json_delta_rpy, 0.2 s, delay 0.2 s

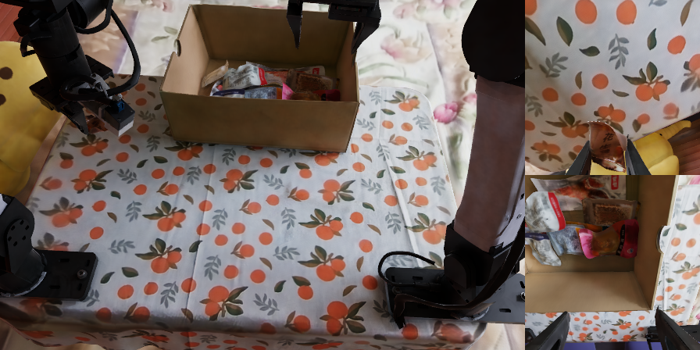R 309 -113 192, 3 2 -100, -6 -100 -2, 77. L 233 257 80, -4 3 -100, -84 54 5, 28. Camera -198 -43 557, 58 3 -81, 5 -100 0

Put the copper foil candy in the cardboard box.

{"right": {"position": {"x": -3.6, "y": -25.1, "z": 3.7}, "rotation": {"roll": -0.1, "pitch": -0.3, "yaw": 0.1}, "grip": 0.85}, "left": {"position": {"x": 5.6, "y": -10.5, "z": 16.0}, "rotation": {"roll": -0.1, "pitch": 0.3, "yaw": 2.7}, "grip": 0.27}}
